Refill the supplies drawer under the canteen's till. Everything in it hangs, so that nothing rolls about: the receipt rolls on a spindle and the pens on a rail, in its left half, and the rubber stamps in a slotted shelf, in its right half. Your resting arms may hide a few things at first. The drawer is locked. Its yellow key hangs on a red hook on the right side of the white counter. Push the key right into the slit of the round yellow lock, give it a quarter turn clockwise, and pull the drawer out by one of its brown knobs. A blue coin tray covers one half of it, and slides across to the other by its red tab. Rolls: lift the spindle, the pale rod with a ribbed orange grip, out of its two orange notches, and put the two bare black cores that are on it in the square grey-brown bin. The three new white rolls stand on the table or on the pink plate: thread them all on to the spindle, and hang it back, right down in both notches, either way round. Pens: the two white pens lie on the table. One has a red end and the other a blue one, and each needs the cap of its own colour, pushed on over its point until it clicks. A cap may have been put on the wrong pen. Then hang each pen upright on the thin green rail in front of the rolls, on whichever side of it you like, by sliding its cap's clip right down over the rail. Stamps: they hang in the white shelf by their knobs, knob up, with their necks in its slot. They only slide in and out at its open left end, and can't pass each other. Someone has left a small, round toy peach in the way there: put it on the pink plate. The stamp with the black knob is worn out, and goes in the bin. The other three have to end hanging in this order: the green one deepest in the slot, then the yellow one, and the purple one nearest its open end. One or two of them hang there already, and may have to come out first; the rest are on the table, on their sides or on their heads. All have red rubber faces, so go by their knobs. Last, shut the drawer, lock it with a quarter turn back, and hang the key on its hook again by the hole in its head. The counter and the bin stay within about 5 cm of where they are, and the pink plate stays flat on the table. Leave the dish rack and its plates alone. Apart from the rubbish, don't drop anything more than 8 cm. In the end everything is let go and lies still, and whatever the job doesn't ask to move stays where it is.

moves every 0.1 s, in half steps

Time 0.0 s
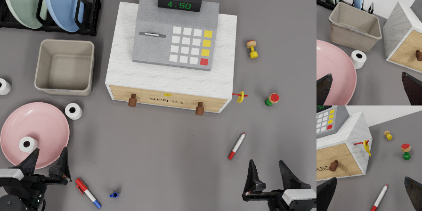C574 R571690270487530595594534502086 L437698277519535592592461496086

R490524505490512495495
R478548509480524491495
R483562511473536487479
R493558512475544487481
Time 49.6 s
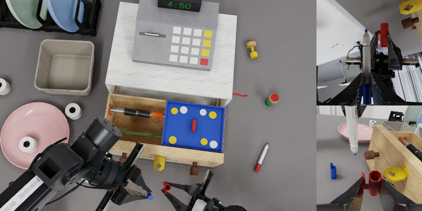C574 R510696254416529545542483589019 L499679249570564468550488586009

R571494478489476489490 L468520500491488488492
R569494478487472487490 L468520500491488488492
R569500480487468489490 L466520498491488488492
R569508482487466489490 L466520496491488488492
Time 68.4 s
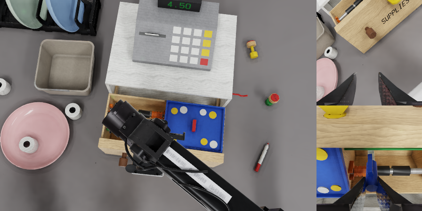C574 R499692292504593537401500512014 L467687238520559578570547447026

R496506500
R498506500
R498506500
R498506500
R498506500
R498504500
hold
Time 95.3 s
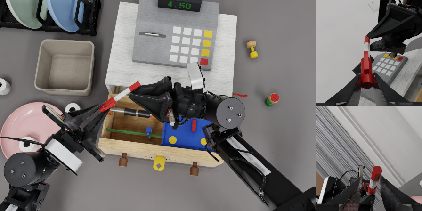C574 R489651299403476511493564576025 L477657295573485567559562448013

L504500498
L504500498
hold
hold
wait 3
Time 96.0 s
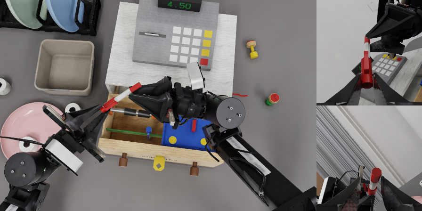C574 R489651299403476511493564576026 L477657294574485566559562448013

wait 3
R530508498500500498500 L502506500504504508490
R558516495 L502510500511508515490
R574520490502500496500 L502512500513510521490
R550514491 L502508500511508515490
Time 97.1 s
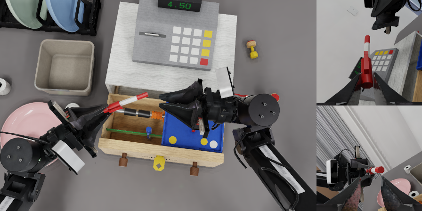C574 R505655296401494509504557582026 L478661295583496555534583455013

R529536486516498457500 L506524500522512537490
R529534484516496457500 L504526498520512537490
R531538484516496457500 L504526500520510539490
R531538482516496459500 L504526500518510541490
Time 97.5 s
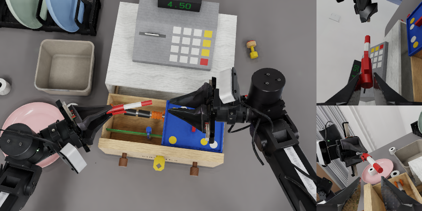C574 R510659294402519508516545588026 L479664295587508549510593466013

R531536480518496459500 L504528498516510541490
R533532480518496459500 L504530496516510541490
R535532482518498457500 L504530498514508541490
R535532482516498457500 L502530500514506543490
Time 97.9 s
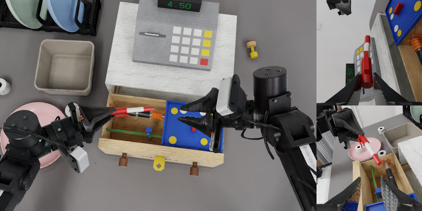C574 R516663291410542511524528593026 L480668295585525546485596476013

R533530484516498459500 L500530500512506543490
R533526482516496459500 L500530500510508544490
R533524482518496459505 L500530498508508544490
R533522482518496459505 L500528498508506544490
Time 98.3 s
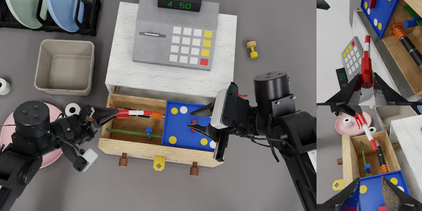C574 R522667289424563515528510596029 L481671295578544545459590485013

R533522484516496459500 L498528498506506544490
R533522484516498461500 L498528500506506546490
R535522484516498461500 L498526500504508546490
R535520484516498461500 L496526498504508546490
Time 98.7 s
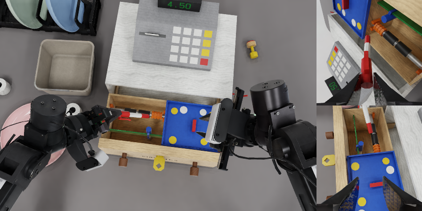C574 R528670286441578523526491596030 L482675295565561544435575492013

R535524484516498459500 L496526498502508544490
R535524484516498459500 L496526498500508544490
R535522484516498459500 L496526498500508544490
R535522486516498459500 L494524496500508546490
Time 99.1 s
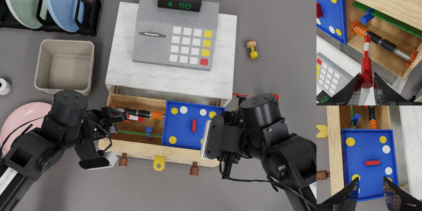C574 R535674284462587532519474595030 L482679295549576542416555497013

R535522486516500461500 L494524496498508546490
R537520486516500461500 L494524498498510544490
R524512493511500475500 L494524498496510544490
R510504499503500490500 L492524498496510544490
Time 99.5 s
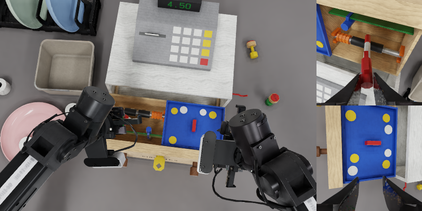C574 R540677282480590539511462592030 L483682296529587540405531503013

L492522496496512546490
L492524494496512546490
L492530492498508534490
L490534493497504520490
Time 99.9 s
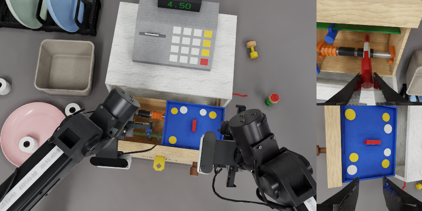C574 R540677282481590539511462592030 L483686295511592538401508509013

L492530492497502512490
L496524496499502510490
L498522496498504508490
L496522496498502506490
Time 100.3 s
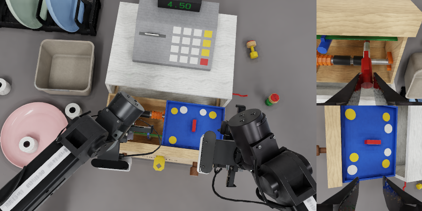C574 R540677282481590539511462592030 L482690294507593537401504510013

L496522496498502506490
L498520496498502508490
L498516498498502506490
L496512498
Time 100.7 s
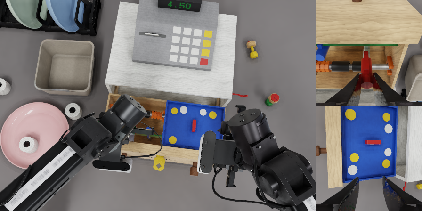C574 R540677282481590539511463592030 L482692294505593537401501511013

L496508498
L496506498
L496504498
L496504498
L496504498
L496504498
L496504498
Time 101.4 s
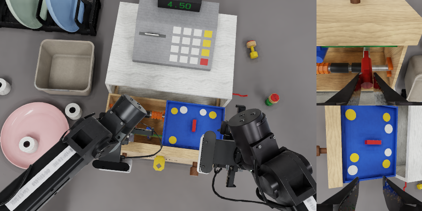C574 R540677282480590539511463592030 L482693294505593537401500512013

hold
hold
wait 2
L500504500504502500490
L500510498506504500490
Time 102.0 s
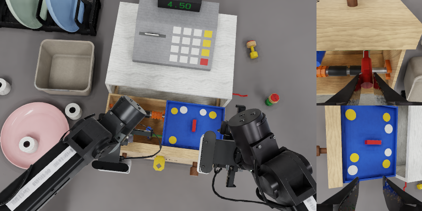C574 R540677282480590539511463592030 L481694293504593537401499512013

L502510500506502500490
L506506504
L506504504
L504504502
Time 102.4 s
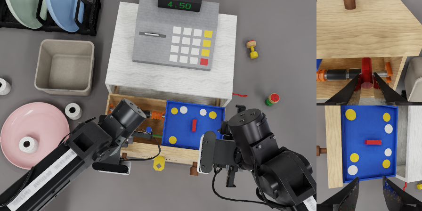C574 R540677282480590539511463592030 L481696293504592538401499513013

L504502504
L504500506
L504500506
L504500508
L504502508
L504504508
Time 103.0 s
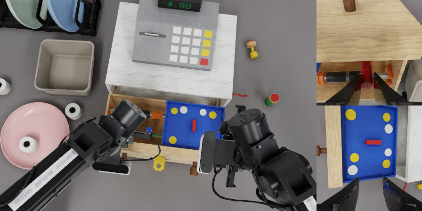C574 R540677282480590539511463592030 L481697293504593538401499513013

L504508506
L504512506
L504512504
L504506504
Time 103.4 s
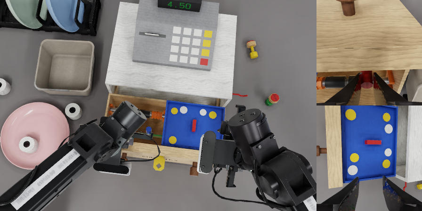C574 R540677282480590539511463592030 L481700293504593538401499513013

L504500504
L504498504
L504498504
L502496504
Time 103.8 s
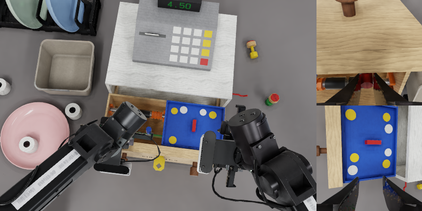C574 R540677282480590539511463592030 L482700293504592538401499513013

L502496504
L502496504
L502496504
L502496504
L502498504
L502498504
L500498504
L500498504
L500498504
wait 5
L498510498
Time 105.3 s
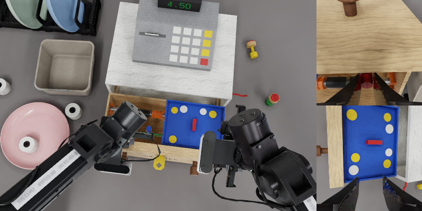C574 R540677282480590539511463592030 L482700293505592539401500513013

L500520498
L500524498
L498522496
L498516496
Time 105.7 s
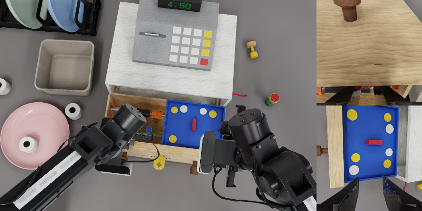C574 R540677282480590539511463592030 L482702293505592540401500513013

L498510496
L498510494496500502514
L498510494496502502514
L498510492494502502511
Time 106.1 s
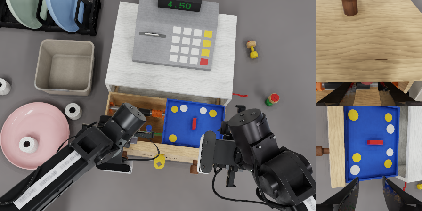C574 R540677282480590539511463592030 L482702295506590542401501512025

L495514484490502505500
L495514484492502504500
L499508490
L502504492
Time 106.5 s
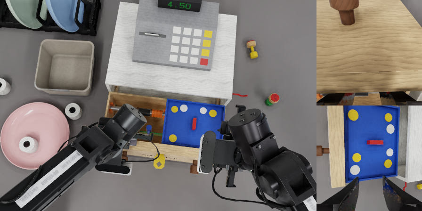C574 R540677282480590539511463592030 L482703294504592540401499513026

L502502496
L500500496
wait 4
L499474486498498498500
L497446474496496496500
L495434472498496496500
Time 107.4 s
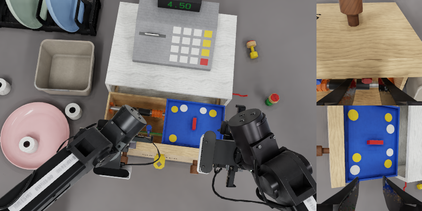C574 R540677282480590539511463592030 L482697290505593538401501513026

L493448480
L487464491495484490500
L486468495491470480500
L484472499489464475500
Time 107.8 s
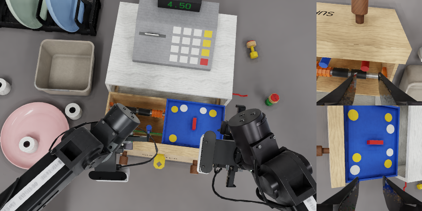C574 R540677282480590539511463592030 L480690287509594534400509502026

L484474499487462473500
L484480501487466475500
L488484501491470478500
L490486501493474482500
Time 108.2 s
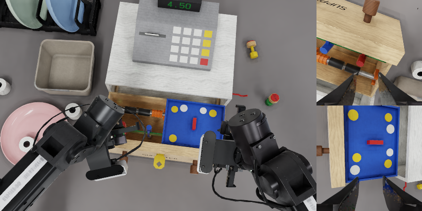C574 R540677282480590539511463592030 L477687287516595528404522481026

L490486501493476482500
L488488503493476482500
L488488503493476482500
L492492502495484486500
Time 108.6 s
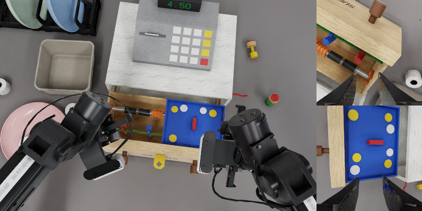C574 R540677282480590539511463592030 L475685286522594525410529467026

L496494502500492492500
L500496504
L500496506
L502496508
L502496508
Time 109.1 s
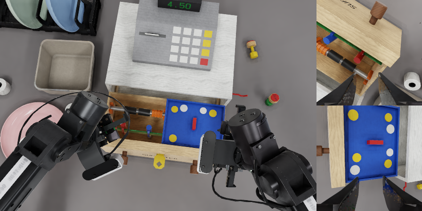C574 R540677282480590539511463592030 L475685286523594525412531465026

L500496506
L500498504
hold
hold
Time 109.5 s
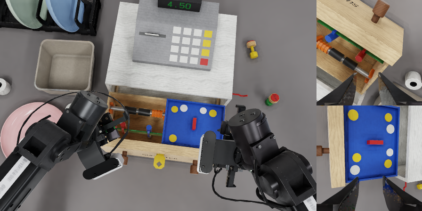C574 R540677282480590539511463592030 L475684287524594526412532465026

L492494500494486492500
L484490497489474483500
L480488493485466475500
L482488491485466473500
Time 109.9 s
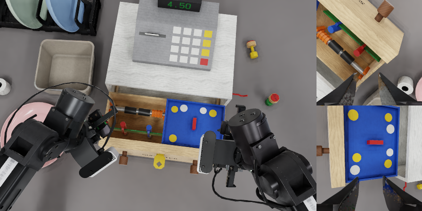C574 R540677282480590539511463592030 L472683287529592525423538449026

L484490491483466473500
L484490493484466471500
L484490493484466471500
L484490495484466471500
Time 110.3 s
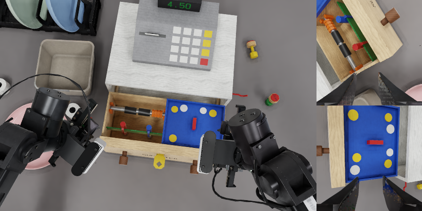C574 R540677282480590539511463592030 L467681286539589524444544430026

L486490495484468471500
L484490495484468471500
L484488495484468471500
L484488495485466473500
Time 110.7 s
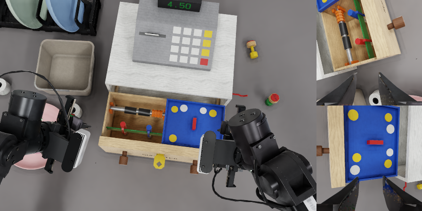C574 R540677282480590539511463592030 L463679285548584525468544416026

L486488495485466473500
L484490495486466471500
L484490497486466471500
L484488497486466471500
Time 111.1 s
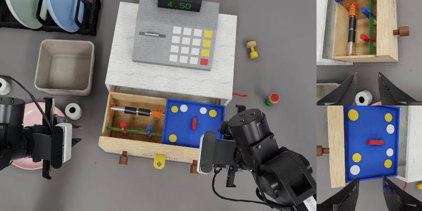C574 R540677282480590539511463592030 L458678284555578530496539408026

L484488497486468471500
L484488497486468471500
R475508513498502496500 L486490499487472475500
R449514527496504492500 L488490499489476477500
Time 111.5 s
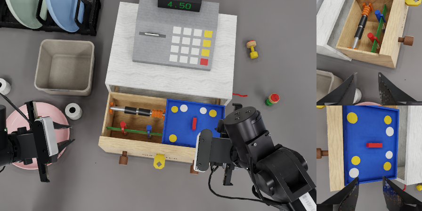C574 R537678283482591538511464593030 L454677284561571535520529406026

R436518533495506490500 L490492499491478478500
R459512522498506492500 L496492498495486486500
R461512520498506492500 L496492500495486486500
R451514527497506490500 L492492500493484484500
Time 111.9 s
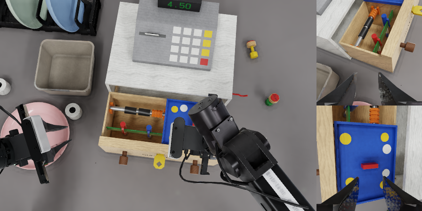C574 R526680289487592536511465593030 L452676283563568539533522408026

R438520531495506488500 L488492499493480482500
R461516520497506490500 L494492498495486486500
R463518520497506490500 L494492500495486486500
R453522526495506488500 L490492501495484484500
